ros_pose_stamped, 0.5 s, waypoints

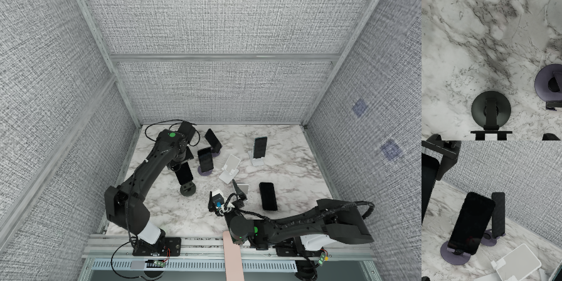R 169 25 218, 96 28 -3, 26 -86 45, 98. L 311 220 202, 30 17 -94, 49 -87 0, 73. Camera -127 67 876, 64 1 -77, 0 -100 -1
right_pose: {position: {x: 0.1692, y: 0.0248, z: 0.2176}, orientation: {x: 0.668, y: 0.260, z: 0.694, w: 0.064}}
right_gripper: {position: 0.0980}
left_pose: {position: {x: 0.3107, y: 0.2202, z: 0.2020}, orientation: {x: -0.952, y: -0.251, z: -0.170, w: 0.042}}
left_gripper: {position: 0.0727}

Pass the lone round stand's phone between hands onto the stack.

right_gripper: {position: 0.0984}
left_pose: {position: {x: 0.2990, y: 0.1393, z: 0.2494}, orientation: {x: -0.954, y: -0.211, z: -0.179, w: -0.113}}
left_gripper: {position: 0.0321}
